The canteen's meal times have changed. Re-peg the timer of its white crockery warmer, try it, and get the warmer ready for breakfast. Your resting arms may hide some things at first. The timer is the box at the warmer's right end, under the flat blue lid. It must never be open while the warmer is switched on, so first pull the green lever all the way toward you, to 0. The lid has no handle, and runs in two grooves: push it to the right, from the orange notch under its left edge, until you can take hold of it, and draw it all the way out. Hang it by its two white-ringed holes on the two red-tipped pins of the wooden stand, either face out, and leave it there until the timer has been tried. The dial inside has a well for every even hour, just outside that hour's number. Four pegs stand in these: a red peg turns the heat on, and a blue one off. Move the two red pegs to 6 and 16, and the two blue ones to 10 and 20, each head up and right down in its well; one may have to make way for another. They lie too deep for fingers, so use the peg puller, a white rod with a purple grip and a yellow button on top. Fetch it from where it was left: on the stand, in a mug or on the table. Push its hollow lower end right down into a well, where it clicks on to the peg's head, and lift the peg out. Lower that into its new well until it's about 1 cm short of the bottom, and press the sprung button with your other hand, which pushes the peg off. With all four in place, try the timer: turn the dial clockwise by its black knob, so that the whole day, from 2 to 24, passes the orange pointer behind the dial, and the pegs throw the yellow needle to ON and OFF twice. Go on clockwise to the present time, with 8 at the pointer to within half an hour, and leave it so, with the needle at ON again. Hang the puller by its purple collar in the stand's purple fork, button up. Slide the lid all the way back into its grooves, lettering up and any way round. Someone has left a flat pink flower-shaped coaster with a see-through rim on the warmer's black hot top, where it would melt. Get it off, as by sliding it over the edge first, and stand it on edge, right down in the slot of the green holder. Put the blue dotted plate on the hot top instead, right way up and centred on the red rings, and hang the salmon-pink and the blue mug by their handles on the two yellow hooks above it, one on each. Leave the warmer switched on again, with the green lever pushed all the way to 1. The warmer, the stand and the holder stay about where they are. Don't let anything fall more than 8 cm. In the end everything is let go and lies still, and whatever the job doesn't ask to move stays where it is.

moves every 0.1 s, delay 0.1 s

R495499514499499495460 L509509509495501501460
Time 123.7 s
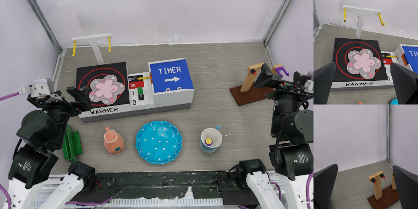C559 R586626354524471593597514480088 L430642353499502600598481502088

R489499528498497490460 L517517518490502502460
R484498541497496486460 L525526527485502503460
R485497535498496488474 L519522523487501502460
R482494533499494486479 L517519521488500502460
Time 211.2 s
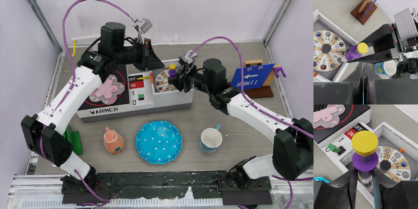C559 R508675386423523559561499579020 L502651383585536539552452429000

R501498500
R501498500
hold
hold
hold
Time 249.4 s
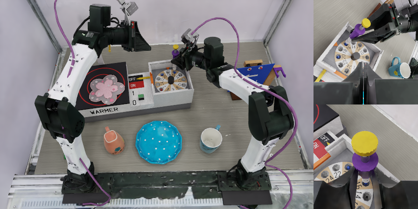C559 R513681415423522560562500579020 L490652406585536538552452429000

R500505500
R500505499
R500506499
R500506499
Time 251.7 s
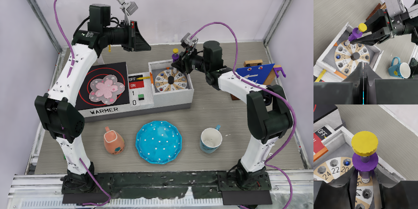C559 R513685415423524560561499579020 L490651406585536538552452429000

R500511500
R500510500
R501507500
R501507499
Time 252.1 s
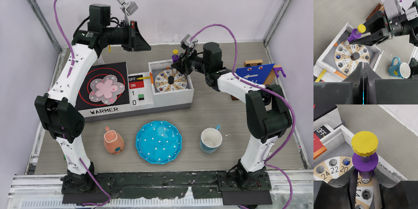C559 R513686415423523560561499579020 L490651406585536538552452429000

R501507499
R501507499
R501507500
R501507500
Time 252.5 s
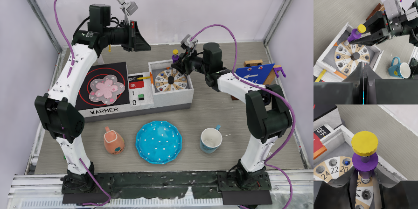C559 R513687415423523560561498579020 L490651406585536538552452429000

R501506499
R500505499
R501502499
hold
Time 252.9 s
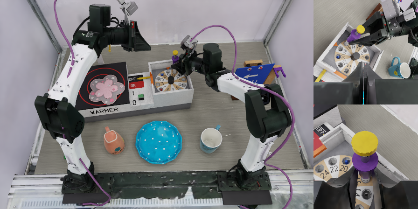C559 R513688415423523559561499579020 L490651406585536538552452429000

R501502499
R501502499
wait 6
R499495501501500500490
R498489502502500501490
R498483502
R498476503503500501490
R498467503503500501490
R498458503504500501490
R499453501502500501490
R499448499501500501490
R498449498503500502490
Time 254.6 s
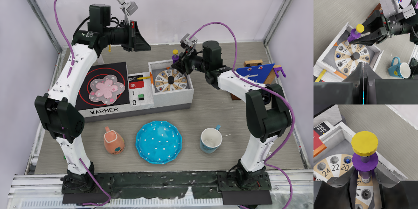C559 R514687415424529558561502579020 L490651406585536538552452429000

R497451498505500503490
R497456498507500503490
R496458499507499504490
R495458499508499504490
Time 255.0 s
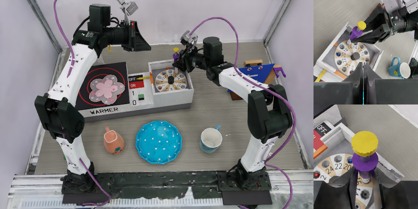C559 R514685415425531558562502579020 L490651406585536538552452429000

R494458499508499504490
R494460499508499504490
R496467501507500504490
R497482502504500503490
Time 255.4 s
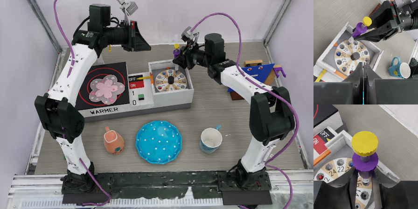C559 R514675415424525560562499579020 L490651406585536538552452429000

R497498502
R497507502
R497507502
R497507502
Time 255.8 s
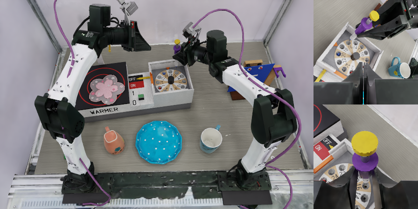C559 R514673415424524561562499578020 L490651406585536538552452429000

R497507502
R498508502
R499509501
R500508501
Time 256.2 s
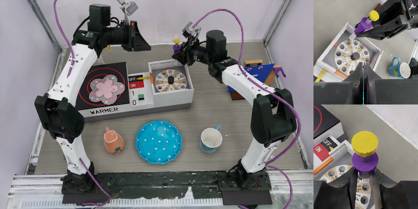C559 R514673416424523560562499579020 L490651406585536538552452429000

R500506500
R500503499
R500502499
R500502499
R500502499
R500502499
R501502499
R501502499
R501502499
R501502499
R501502499
R501502499
R505500485 L509501495
R510497472 L517502490
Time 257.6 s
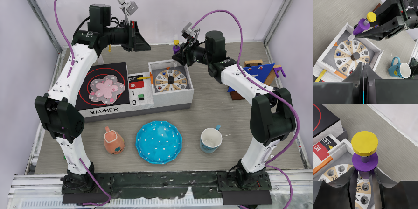C559 R514675415424524560562499579020 L490652406585536538552452429000

R511494469 L517501490
R513479464503499501490 L522498488
R514475461504499501490 L522495489503498499500
R512483466 L517495492503497499500
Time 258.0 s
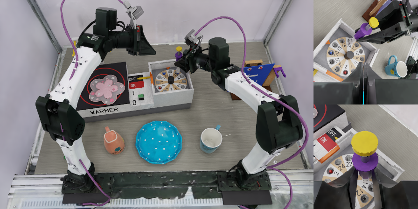C559 R517675406424524560561500579020 L496654401586538535551451430000

R513489465 L521496491503497499500
R513492467 L523495492503497499500
R511499474 L518497495503497499500
R507501483 L519497494503498500500
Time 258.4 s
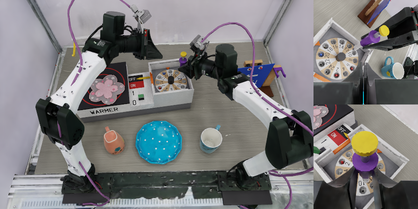C559 R520672396423523559561499579020 L503654396586538535551451429000

R504503494 L516496496503497499500
R503508497 L516496495503497499500
R503506498 L513496497503497499500
R503502500 L511495498503497499500
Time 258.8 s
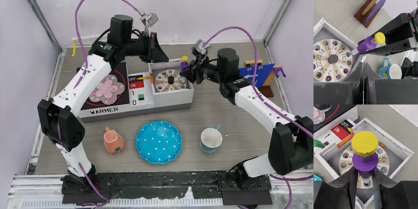C559 R520675394423525559561500579020 L507655393586538535551451429000

R502500501 L509494500504497499500
R502500502 L509495499503497499500
R502501502 L509495498503498499500
R502502502 L510495498503498499500
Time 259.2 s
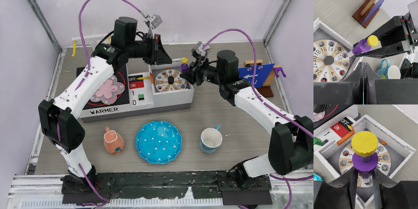C559 R520676393423525559561500579020 L510655392585538536551451430000

R502502502 L509495499503498499500
R502503502 L508495499503498499500
R502501502 L506495501503498499500
R501499503 L503495502503498499500
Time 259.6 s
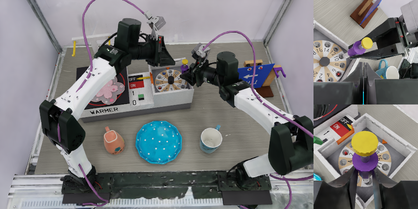C559 R520678393423525559561500579020 L512656390585538536551451429000

R501499503 L502494503503498499500
R502498503 L502494503503498499500
R502499503 L502494503503498499500
R502499502 L502494503503498499500
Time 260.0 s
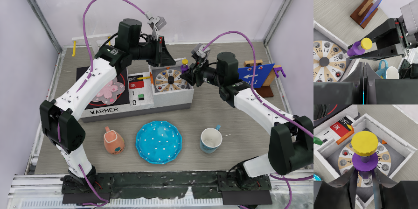C559 R520677393423524559561500579020 L512656391585538536552451430000

R502499502 L502495502503499499500
R501500502 L501496501
L500497501
hold
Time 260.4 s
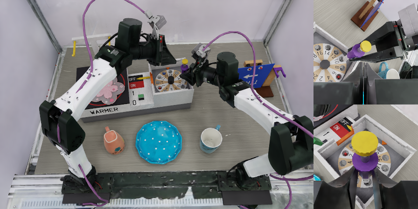C559 R520677394423524559561499579020 L513654391585536538552453429000

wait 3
R501502502
R502505503500501501490
R502510503
R503513503
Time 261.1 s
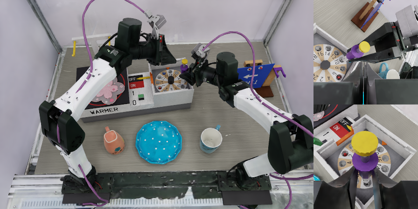C559 R520678394423523559561499580020 L513654391585536539552453429000

R503513503 L506505503
R502510503 L510508505
R501507502 L514510506
R501504502 L513510507
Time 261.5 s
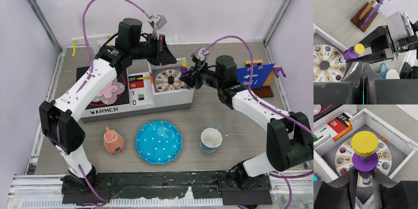C559 R520683394423524559561500579020 L514654390585535538551453428000

R501503501 L512513510
R501503501 L511513511
R501504501 L511511511
R502505501 L512510510
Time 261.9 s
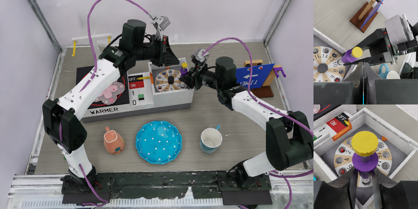C559 R520683394423523559561499579020 L516656391585536538552453428000

R501506501 L513509510
R502507500 L512508511
R502506500 L510505510
R502504500 L507503509
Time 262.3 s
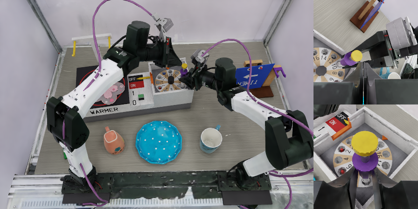C559 R520685394423523559561499579020 L519659392585537537552453429000

R501501501 L506501508
L505500507
L505500507
L505501507
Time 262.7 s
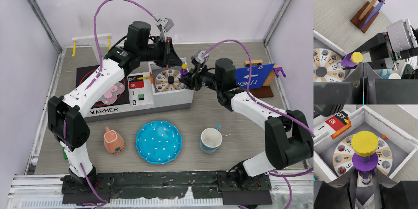C559 R521685395423523559561499579020 L519658393585536538552453429000

L504501506
L503502504
L501502501
hold
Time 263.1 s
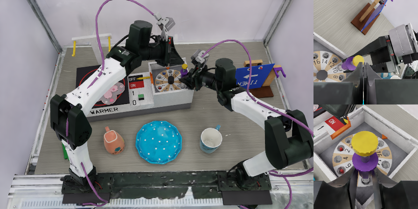C559 R521685395423523560561499579020 L520659394585536538552453429000

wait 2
L504505502
L509511504
L511517505
L510523505
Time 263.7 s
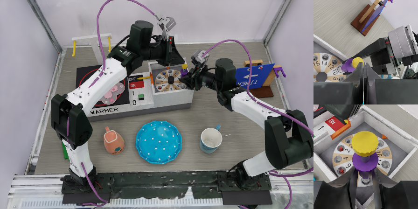C559 R521685395423523560561499579020 L522660395585535538552453428000

L505520503
L501521501
L499521501
L499522500
